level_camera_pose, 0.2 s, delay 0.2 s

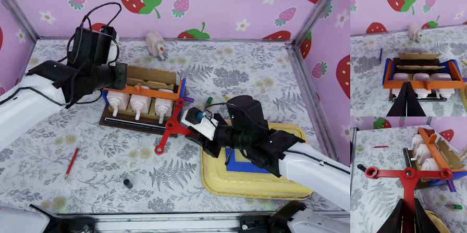R 61 566 247, -73 60 33, 37 -7 93, 20. L -155 499 409, 13 71 69, 99 -2 -16, 0. Camera 696, 2 88 47, 100 -3 0
R515641312427560533537493593020 L461625352513571569599498484000

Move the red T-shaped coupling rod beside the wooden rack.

R502644306420560503495488599000
